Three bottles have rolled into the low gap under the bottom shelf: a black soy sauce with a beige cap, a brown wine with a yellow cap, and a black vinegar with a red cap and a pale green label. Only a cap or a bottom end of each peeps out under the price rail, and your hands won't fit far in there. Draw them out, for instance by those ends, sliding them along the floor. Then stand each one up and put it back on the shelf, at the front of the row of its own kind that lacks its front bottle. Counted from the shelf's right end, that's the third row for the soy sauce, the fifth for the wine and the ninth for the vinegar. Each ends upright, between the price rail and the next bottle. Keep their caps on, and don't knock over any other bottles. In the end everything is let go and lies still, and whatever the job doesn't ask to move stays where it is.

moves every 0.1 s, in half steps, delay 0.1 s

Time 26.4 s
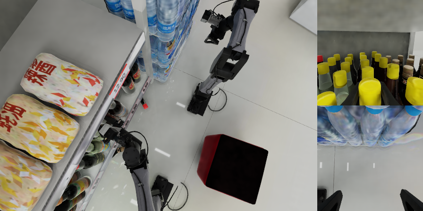C579 R568692385460589523541495591092 L440647267423474558559501580030

L508442468534504504490
L510430467535504506490
L510428467535504506490
L510428467537504505490
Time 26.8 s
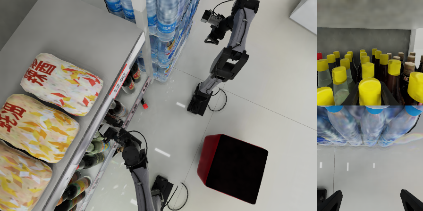C579 R568692385460589523541495591092 L440649267422475558560501580030

L510428467537504505490
L510428467535504506490
L510428467537504505490
L510428467535504506490
L510428467535504506490
L511428466537504505490
L510428467537504505490
L510428467538504507490
L510428467535504506490
L510428467535504506490
L510428467535504506490
L510428467537504505490
L511428466537504505490
L510428469535504506490
L510428469535504506490
L510428469535504506490
L510428469535504506490
L510428469535504506490
L510430469535504506490
L512430468533504507490
L513432470532502508490
L513432470530502509490
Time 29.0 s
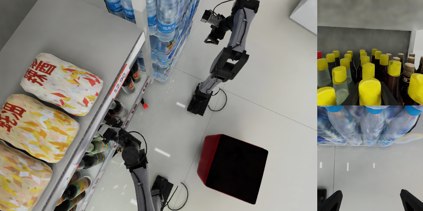C579 R568692385460589523541495591092 L439649267422475558560498580030

L513432470530502509490
L508452477522500506490
L504472486514498504490
L502490495505498502490
L499510503497496499490
L500510500497496499521
L500508500497496499521
L500508500497496499519
L499514503495496498500
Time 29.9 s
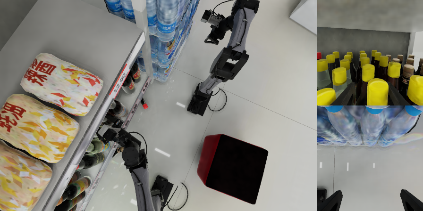C579 R568692385460589523541495591092 L440648267423473558560497580049

L499516503495496498500
L499516503493496499500
L498518505492496498500
L498520505492496498500
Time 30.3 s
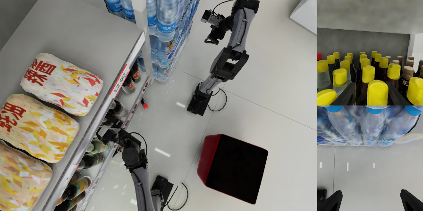C579 R568692385460589523541495591092 L440647267423472557561496580049

L514522481489490497500
L532526455487484498500
L555530434487484498500
L571536425487484498500
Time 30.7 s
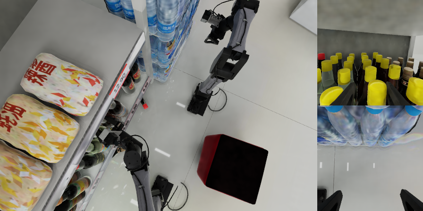C579 R568692385460589523541495591092 L444645261422471555559494580049

L567564427483480493516
L561596432477478487516
L541626450469472476509
L525638461464466472500
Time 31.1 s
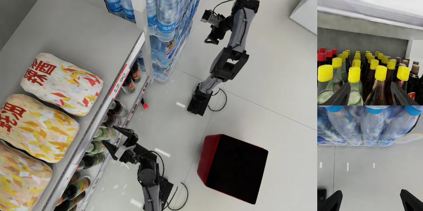C579 R568692385460589523541495591092 L456650249418473551556488582065

L512648468459460470500
L507668471451460470500
L505662472451462472500
L505652472452464479500
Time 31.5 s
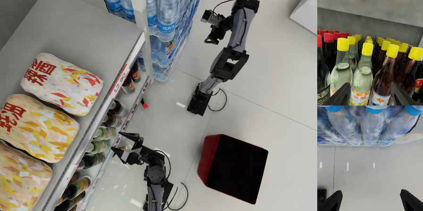C579 R568692385460589523541495591092 L458662245409490540541483589065

L505628477456468486500
L506602478458472491500
L506584481460476494500
L507570480464480497500
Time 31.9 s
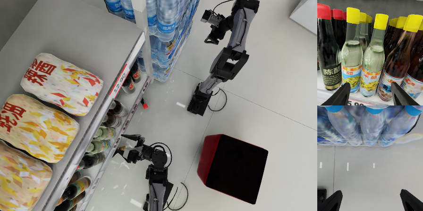C579 R568692385460589523541495591092 L458673242405501531531486594065

L506566478464482501500
L507566476462484502500
L506558474463484504500
L506548474464486506500
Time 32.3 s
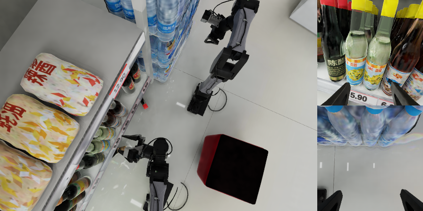C579 R568692385460589523541495591092 L458679241404507525524486596065

L507544471465486508500
L506542469464488509500
L507538471465488510500
L505536468465490510500
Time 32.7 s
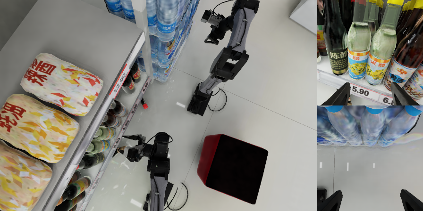C579 R568692385460589523541495591092 L458682241403512521520485597065

L506538469464490509500
L506538469462490505500
L509544470462490501500
L509552466461490496500
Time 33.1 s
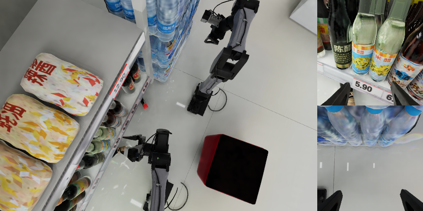C579 R568692385460589523541495591092 L458687240403517515512485598065

L509566458458486491500
L508574457456482486500
L508586452452478483500
L506590444448474480500
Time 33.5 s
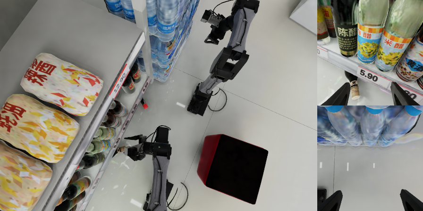C579 R568692385460589523541495591092 L459698238405529506502487599065

L500586450449474482500
L490578457450476484500
L486574462463484491500
L489576463470492496500
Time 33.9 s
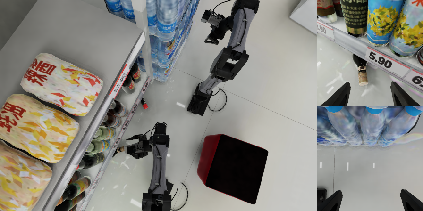C579 R568692385460589523541495591092 L459711236410542491487494599065

L489574472477500499500
L486580474475502500500
L479574470471502502500
L479572466467502502500
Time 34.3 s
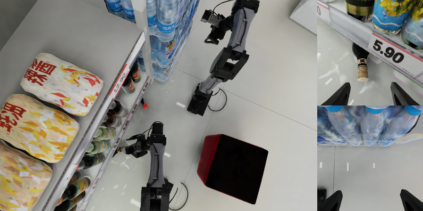C579 R568692385460589523541495591092 L457721236412547491483486598065

L483552461462504502500
L491534462459506504500
L495520462458508507500
L498516458456508508500
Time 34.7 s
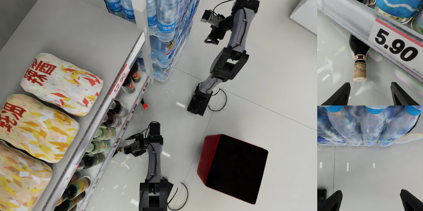C579 R568692385460589523541495591092 L456725237413549492481483597065

L497516456454508507500
L497516454452508508500
L496516452452508508500
L496516452452508508500
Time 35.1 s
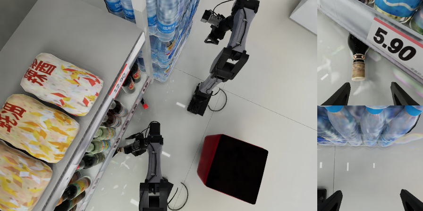C579 R568692385460589523541495591092 L456726237413549493482482597065

L496516452452508508500
L496514452452508508500
L496514452452508508500
L496514452452508508500
L496514452452508508500
L496514452452508508500
L496514452452508508500
L497510456456506508500
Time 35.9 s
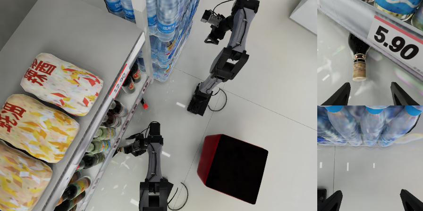C579 R568692385460589523541495591092 L456728236413549491483488598065

L496498463465504508500
L498490471474504507500
L498486476479504507500
L498486476479504507500
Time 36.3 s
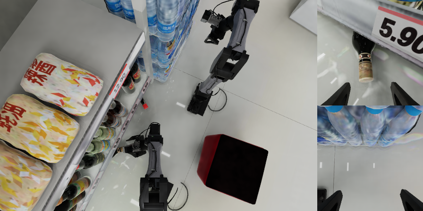C579 R568692385460589523541495591092 L456729234413548488484494598065

L499486478481502506500
L499486478481502506500
L497486479481502506500
L498486480483502507500
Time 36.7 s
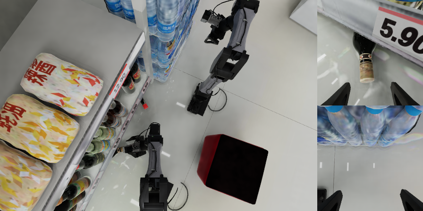C579 R568692385460589523541495591092 L455729234413547488484495599065

L498488480483502507500
L479500491486508503491
L461514499490512499491
L446520498492510498494
L441514500497510499500
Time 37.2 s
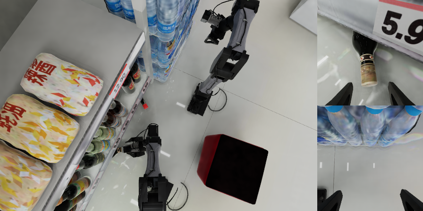C579 R568692385460589523541495591092 L451734231413548487486502599057

L447508495497506499500
L451508481496504500500
L467500486
L484492495
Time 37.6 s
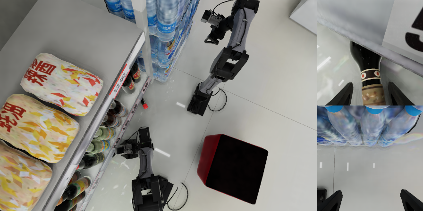C579 R568692385460589523541495591092 L444737228414549486487505599057

L495484507
L499482507
L499482503
L500484500
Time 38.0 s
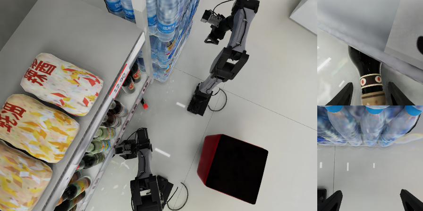C579 R568692385460589523541495591092 L442738229414549487488505599057

L499484498
L499484498
L501484497
L501484497
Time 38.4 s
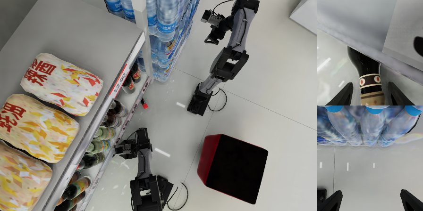C579 R568692385460589523541495591092 L442738229413549488489505599057

L501484497
L501484497
L501484497
L501484497
L500486496
L502492495
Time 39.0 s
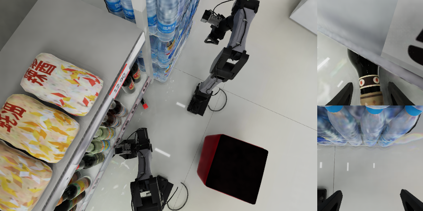C579 R568692385460589523541495591092 L442736229413548489489502599057

L501498493
L502500492
L502500492
L501500493
L501500493
L501500493
L502500492
L502500492
L501500493
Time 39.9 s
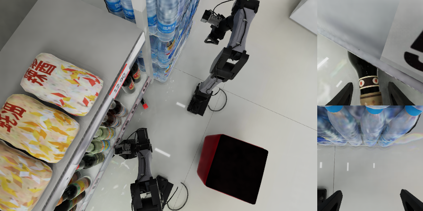C579 R568692385460589523541495591092 L442736229413548489489502599057

L501500493
L501500493
L502500495496500500460
L502500495496500500460
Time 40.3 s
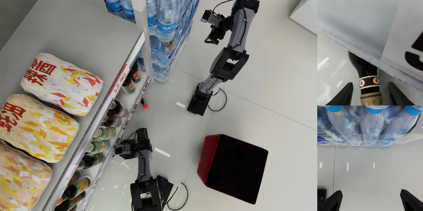C579 R568692385460589523541495591092 L442736229413548489489502599038

L502500495496498500462
L502500504502500499472
L502500504502500499472
L502500504502500499472
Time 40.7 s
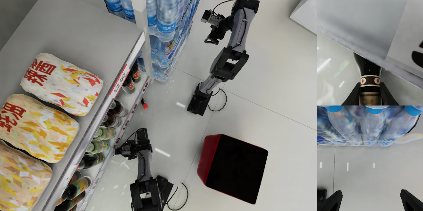C579 R568692385460589523541495591092 L442736228413548487489505599028

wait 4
L531498499501494486490
L562496493503486471490
L587494500501486461490
L602496508503486455490
L610500510502488453490
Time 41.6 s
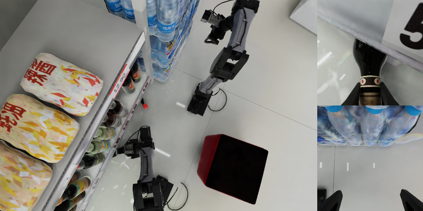C579 R568692385460589523541495591092 L451735230420559486485504599028

L615504510502490453490
L619506505503494451490
L622506502503496451490
L622504495503500448490
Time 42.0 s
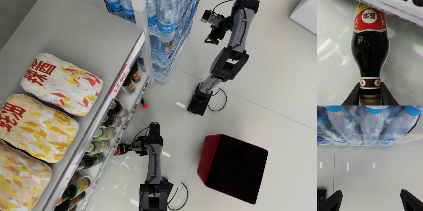C579 R568692385460589523541495591092 L465734234431571487486504599029

L626500493504502445490
L628498487504504445490
L629500482502506446490
L629500477501506447490
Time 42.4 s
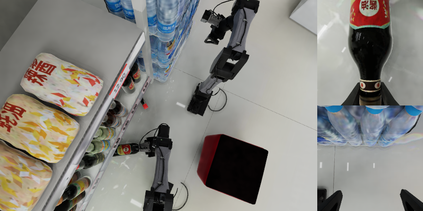C579 R568692385460589523541495591092 L483734233449586493492503600028

L628502471498506446490
L620502469497508449490
L612502466496508455490
L582504471494504464490
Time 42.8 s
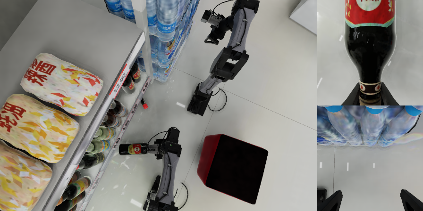C579 R568692385460589523541495591092 L497733232463593498498502600028

L556506476493500474490
L533506482492498481534
L525504484494498485534
L522504486495498487529
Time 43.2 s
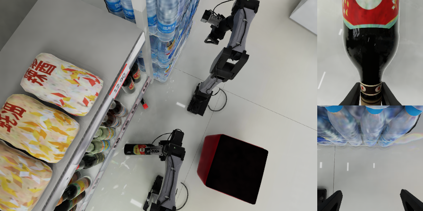C579 R568692385460589523541495591092 L504733230472596497500503600060

L514502488496498493500
L509504488495498496500
L508504489
L508504489
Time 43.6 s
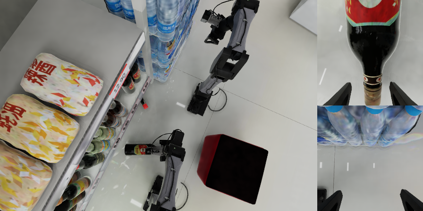C579 R568692385460589523541495591092 L505733230474597497500503600061

L508504489
L506504490
L514466501498550496500
L523428513498600496500
L522422515502636499518
L513436516506650503518
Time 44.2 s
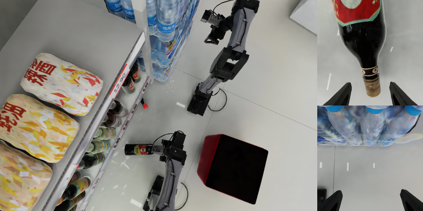C579 R568692385460589523541495591092 L507728231477597505523501597066

L501464506508648510510
L496484505508644511500
L498490508510638510500
L502488517513634507500
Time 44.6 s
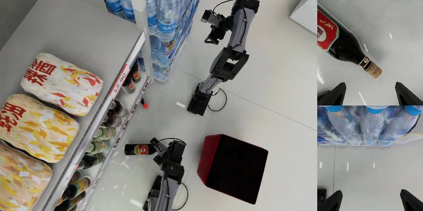C579 R568692385460589523541495591092 L507720229485596523579498561079

L507486517515634503500
L511488517515634503500
L515494515515634503500
L521500514513636502500
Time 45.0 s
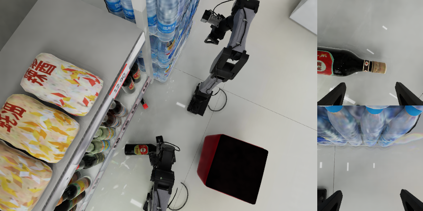C579 R568692385460589523541495591092 L504718228499595531600499507079

L524508510509638500500
L523512505505638497500
L523512501503638496500
L522504499502636495500
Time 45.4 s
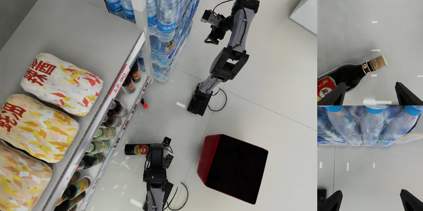C579 R568692385460589523541495591092 L503721227517596524583500444079

L518496504504632495500
L511498508506628494500
L505508509502614499500
L498514513499602503500
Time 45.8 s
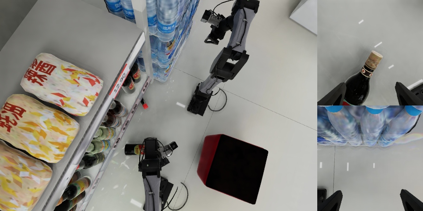C579 R568692385460589523541495591092 L502722228525596510538500407079

L504518511498580505500
L506520506498562508500
L507516501498540505500
L507508501496526502500
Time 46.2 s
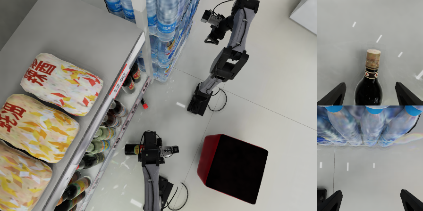C579 R568692385460589523541495591092 L501724229523597502507501400079

L505504502497516499500
L505504502496510497500
L508502502496508497500
L508502502496506497500
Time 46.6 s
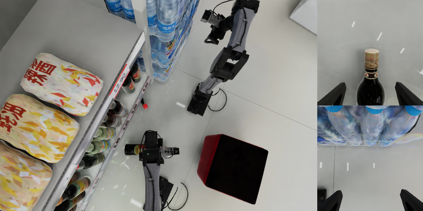C579 R568692385460589523541495591092 L501724229521598502503502400079

L508502502495506496500
L508502502495506496500
L508502502495506496500
L508502502495506496500
L508502502495506496500
L510502501495506496500
L509502500495504496500
L508500498
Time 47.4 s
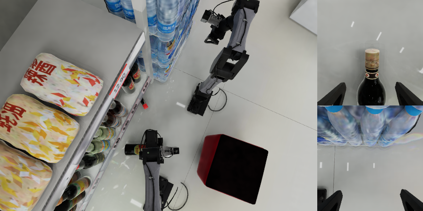C579 R568692385460589523541495591092 L501725230521598501502500400079

L508500498
L509500500
L509500500
L509500500
L509500500
L509500500
L507500501
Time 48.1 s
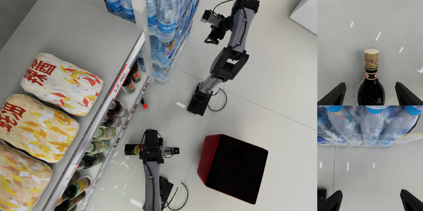C579 R568692385460589523541495591092 L501725230521598500501500400079

L506498499
L504498500
L504498500
L504498500
L509524509505498497482
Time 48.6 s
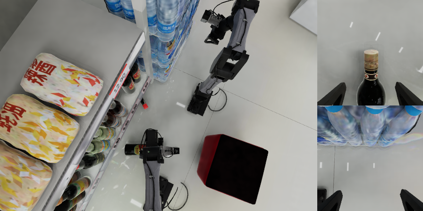C579 R568692385460589523541495591092 L501725230522598499501499400079

L514548517509496500482
L521566518508496498490
L523576513505492497500
L521572505503492496500
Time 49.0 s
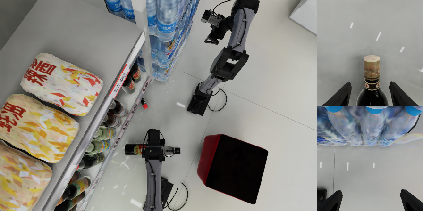C579 R568692385460589523541495591092 L503730230522598499499500400062

L521568493500494496500
L516548496501494497460
L512530500503494496460
L507516508505492497460
